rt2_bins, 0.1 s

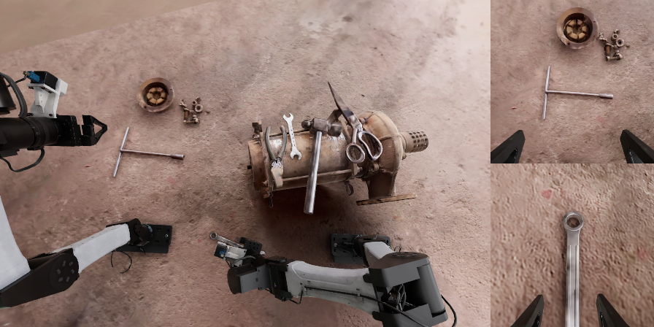R -26 47 30, 21 53 -82, 95 -31 4, 54. L 277 427 313, 48 0 -88, 0 -100 0, 95. Camera 82 3 774, 25 3 -97, 5 -100 -2

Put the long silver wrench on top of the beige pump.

0 128 128 126 128 128 128 109 128 128 128 128 128 128 0
